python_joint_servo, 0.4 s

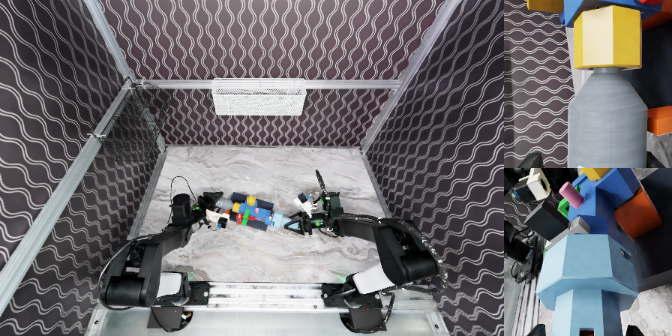R joints 13 89 30 8 -67 -6, 235 -90 102, 2 96 -30, 73 -22 -65, 50. L joints -2 78 19 34 38 97, 325 187 119, 69 -63 -35, -36 12 -93, 63. Camera -104 45 890, 62 1 -79, 1 -100 0
right.servo_j([0.226, 1.553, 0.515, 0.148, -1.177, -0.101])
right.gripper.move(0.050)
left.servo_j([-0.038, 1.360, 0.336, 0.585, 0.662, 1.688])
left.gripper.move(0.063)

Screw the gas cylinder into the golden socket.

right.gripper.move(0.052)
left.servo_j([-0.063, 1.335, 0.530, 0.070, 0.599, 1.734])
